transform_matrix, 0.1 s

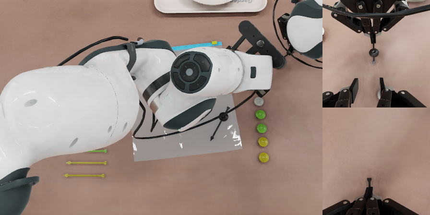R 467 -292 41, -1 -3 -100, -77 -63 3, 2. L 403 -199 50, 40 -50 -77, -79 -61 -1, 40. Camera -1 0 865, 35 3 -94, 3 -100 -2
right matrix: 0.635 -0.772 -0.009 0.467 -0.772 -0.635 -0.030 -0.292 0.017 0.026 -0.999 0.041; gripper: 0.002
left matrix: 0.466 -0.790 0.397 0.403 -0.611 -0.612 -0.502 -0.199 0.640 -0.009 -0.768 0.050; gripper: 0.040

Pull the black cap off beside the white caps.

right matrix: 0.630 -0.777 -0.001 0.472 -0.777 -0.630 -0.004 -0.285 0.002 0.003 -1.000 0.045; gripper: 0.000
left matrix: 0.477 -0.774 0.416 0.430 -0.588 -0.633 -0.504 -0.231 0.653 -0.004 -0.757 0.051
